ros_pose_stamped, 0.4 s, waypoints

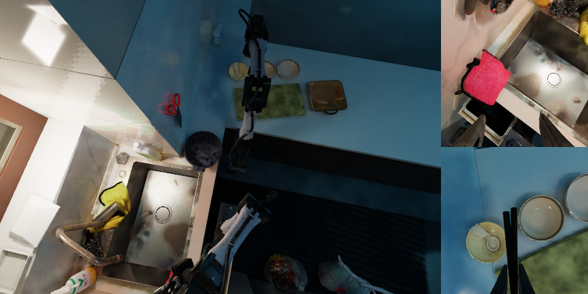R 39 -642 186, -6 -40 -92, -99 14 1, 10. L 147 380 259, 47 33 -82, 59 -81 1, 57. Camera 55 106 1088, 6 -26 -96, -98 -21 0
right_pose: {position: {x: 0.0393, y: -0.6420, z: 0.1863}, orientation: {x: 0.641, y: -0.739, z: 0.132, w: 0.157}}
right_gripper: {position: 0.0099}
left_pose: {position: {x: 0.1466, y: 0.3799, z: 0.2587}, orientation: {x: -0.906, y: -0.299, z: -0.287, w: 0.090}}
left_gripper: {position: 0.0571}

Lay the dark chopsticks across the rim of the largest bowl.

right_pose: {position: {x: -0.1039, y: -0.7196, z: 0.1630}, orientation: {x: 0.557, y: -0.806, z: 0.110, w: 0.166}}
right_gripper: {position: 0.0000}
left_pose: {position: {x: 0.1466, y: 0.3799, z: 0.2587}, orientation: {x: -0.906, y: -0.299, z: -0.287, w: 0.089}}
left_gripper: {position: 0.0579}
